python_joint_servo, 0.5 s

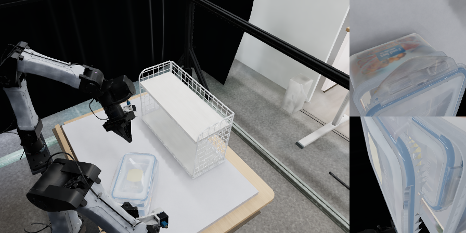R joints -52 98 45 -84 -54 -49, 184 -240 113, 36 84 -40, -24 -33 -91, 1. L joints -31 94 71 -41 23 -80, 301 -25 142, 14 -54 -83, 65 -58 49, 0. Camera 64 -687 901, 40 61 -69, 84 -54 0
right.servo_j([-0.899, 1.710, 0.777, -1.473, -0.939, -0.853])
right.gripper.move(0.001)
left.servo_j([-0.538, 1.648, 1.235, -0.714, 0.398, -1.395])
left.gripper.move(0.000)

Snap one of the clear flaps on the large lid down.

right.servo_j([-0.910, 1.798, 0.744, -1.378, -0.913, -0.849])
right.gripper.move(0.000)
left.servo_j([-0.489, 1.744, 1.155, -0.494, 0.367, -1.444])
